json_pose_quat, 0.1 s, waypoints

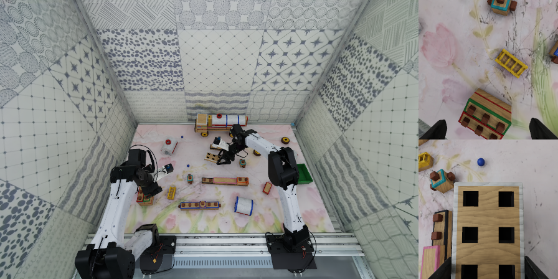R 409 -5 70, -13 70 -70, 93 -16 -32, 63. L 225 300 165, 32 -12 -94, -85 -48 -22, 82. Camera -112 59 894, 63 -1 -78, -1 -100 0
{"right": {"position": [0.409, -0.005, 0.070], "rotation": [0.345, -0.741, -0.550, -0.170], "gripper": 0.063}, "left": {"position": [0.225, 0.300, 0.165], "rotation": [0.030, -0.844, 0.507, -0.171], "gripper": 0.082}}

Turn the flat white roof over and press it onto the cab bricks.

{"right": {"position": [0.389, 0.002, 0.120], "rotation": [0.449, -0.743, -0.462, -0.179], "gripper": 0.023}, "left": {"position": [0.224, 0.273, 0.190], "rotation": [-0.030, -0.880, 0.411, -0.236]}}
